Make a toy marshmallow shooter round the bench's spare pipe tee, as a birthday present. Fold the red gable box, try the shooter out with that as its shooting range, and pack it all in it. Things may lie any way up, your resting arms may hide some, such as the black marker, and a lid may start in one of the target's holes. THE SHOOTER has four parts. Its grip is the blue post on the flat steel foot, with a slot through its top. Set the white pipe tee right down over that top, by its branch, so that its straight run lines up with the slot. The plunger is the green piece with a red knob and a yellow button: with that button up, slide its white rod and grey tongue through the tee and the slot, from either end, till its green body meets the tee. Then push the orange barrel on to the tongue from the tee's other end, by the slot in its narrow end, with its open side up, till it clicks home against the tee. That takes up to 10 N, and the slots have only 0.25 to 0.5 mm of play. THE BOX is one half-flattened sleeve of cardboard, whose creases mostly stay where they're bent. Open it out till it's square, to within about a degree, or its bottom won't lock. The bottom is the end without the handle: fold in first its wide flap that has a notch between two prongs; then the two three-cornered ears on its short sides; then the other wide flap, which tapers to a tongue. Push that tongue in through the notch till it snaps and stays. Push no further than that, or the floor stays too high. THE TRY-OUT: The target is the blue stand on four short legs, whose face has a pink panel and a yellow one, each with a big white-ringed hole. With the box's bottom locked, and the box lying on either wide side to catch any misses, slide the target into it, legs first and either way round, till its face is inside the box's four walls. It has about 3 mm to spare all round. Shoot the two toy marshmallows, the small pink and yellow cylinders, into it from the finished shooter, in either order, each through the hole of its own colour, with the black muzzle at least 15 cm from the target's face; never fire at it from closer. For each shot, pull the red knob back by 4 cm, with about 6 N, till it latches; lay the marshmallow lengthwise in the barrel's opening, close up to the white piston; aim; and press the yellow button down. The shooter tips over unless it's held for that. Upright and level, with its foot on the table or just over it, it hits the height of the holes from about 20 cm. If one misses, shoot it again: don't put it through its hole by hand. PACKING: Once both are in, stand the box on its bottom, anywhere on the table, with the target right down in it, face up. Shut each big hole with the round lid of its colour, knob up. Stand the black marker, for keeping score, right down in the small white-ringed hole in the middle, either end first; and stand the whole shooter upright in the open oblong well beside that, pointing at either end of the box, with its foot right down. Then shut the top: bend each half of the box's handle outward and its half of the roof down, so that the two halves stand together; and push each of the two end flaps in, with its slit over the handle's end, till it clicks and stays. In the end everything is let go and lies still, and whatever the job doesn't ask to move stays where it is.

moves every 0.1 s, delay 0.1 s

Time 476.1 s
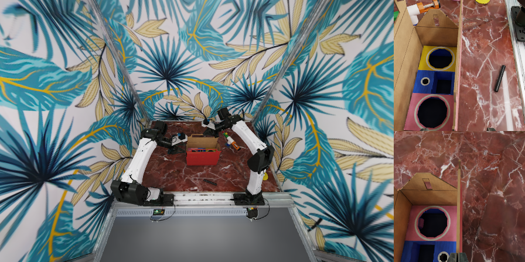C551 R514657367421561498498500600003 L486651336581559505507499400044

R501504501 L509500507501502503500
R501504501 L508501507
R501504501 L508501506501501502500
R501504501 L508501506501501502500
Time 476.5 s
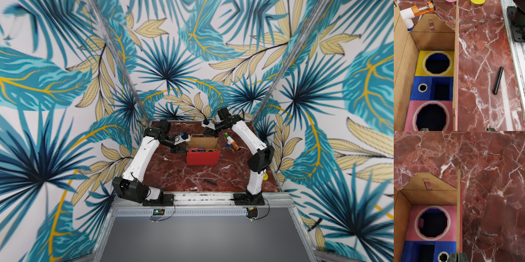C551 R514657367421561498498500600003 L489651336580560502503499400044

R501503501 L507500506
R502503501 L504500507
R502503501 L501500506
R501503501 L500501506
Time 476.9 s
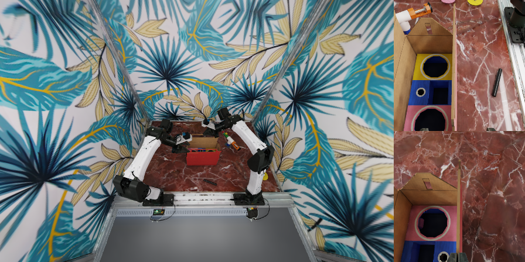C551 R514658367421561498498500600003 L491651336580560500502499400044

R501503501 L500501506
R501503501 L500501505
R502503501 L500501505
R501503501 L500501505
R501503501 L500501505
R501503501 L500501505
R502503501 L500501505
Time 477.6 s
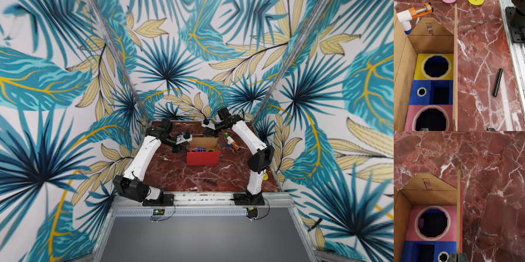C551 R514658367421561498498500600003 L491651336580560501502499400044

R502503501 L500501503
R501503501 L500501502
R501503501
R501503501
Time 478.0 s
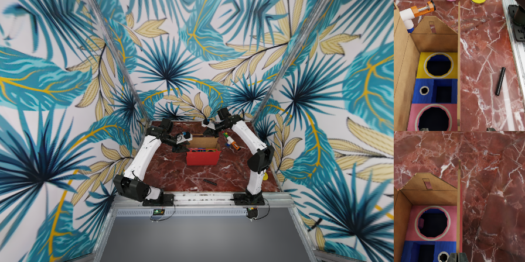C551 R514658367421561498498500600003 L491651337579561502503500400044

R501503501 L506505500
R501503501 L512509500
R501503501 L516514500
R502503501 L516517501
R501503501 L516516502
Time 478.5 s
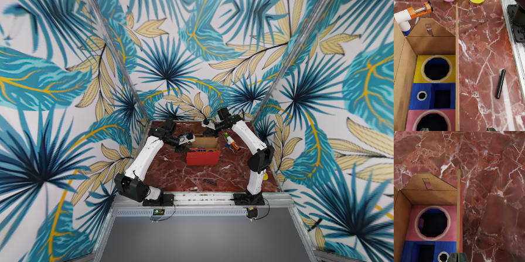C551 R514658367421561498498500600003 L496654337579561500501499400044

R501503501 L516514502501499500500
R501503501 L511509502502499500460
R502503501 L504504502502499499460
R502503501 L500502502501498499479
